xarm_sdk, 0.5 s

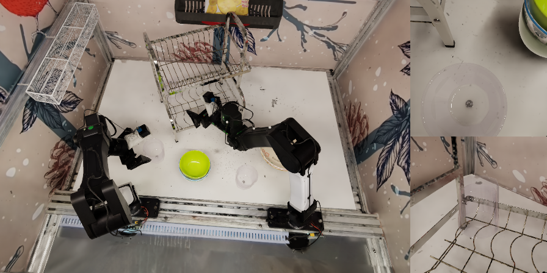R 393 92 138, 63 76 -15, 77 -64 0, 90. L 185 275 127, 31 -56 -77, -87 -50 1, 89. Camera -176 32 951, 47 2 -88, 7 -100 1
right.set_servo_cartesian([392.6, 91.7, 138.5, -178.8, -81.1, 49.2])
right.set_gripper_position(848)
left.set_servo_cartesian([185.5, 275.2, 126.8, 179.5, -39.7, -59.7])
left.set_gripper_position(839)

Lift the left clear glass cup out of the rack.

right.set_servo_cartesian([434.7, 141.9, 118.8, -178.1, -79.9, 48.0])
right.set_gripper_position(850)
left.set_gripper_position(850)
